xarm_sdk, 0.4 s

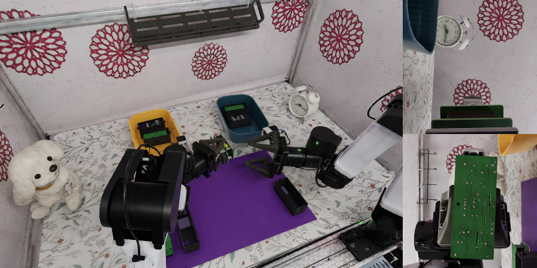R 285 -51 143, 45 89 -1, -1 0 -100, 84. L 347 13 139, 38 -92 -2, 2 -1 100, 35. Camera -80 239 651, 67 -25 -69, -36 -93 0
right.set_servo_cartesian([284.8, -51.2, 142.7, -90.4, 0.5, -26.6])
right.set_gripper_position(776)
left.set_servo_cartesian([346.8, 13.1, 139.1, 91.0, 1.1, 22.6])
left.set_gripper_position(326)

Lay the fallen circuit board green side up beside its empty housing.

right.set_servo_cartesian([316.6, -0.6, 134.9, -92.0, 1.3, -27.7])
right.set_gripper_position(775)
left.set_gripper_position(0)
